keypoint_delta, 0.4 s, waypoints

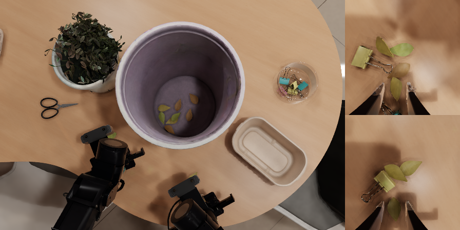R -4 844 -111, -15 94 31, 88 -1 47, 31. L -224 844 8, -14 93 33, 93 1 37, 31. Camera 857, -8 99 14, 100 8 0

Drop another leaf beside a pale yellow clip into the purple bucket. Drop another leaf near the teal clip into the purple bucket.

R501506499523500513469501484 L501507501473500489530501512
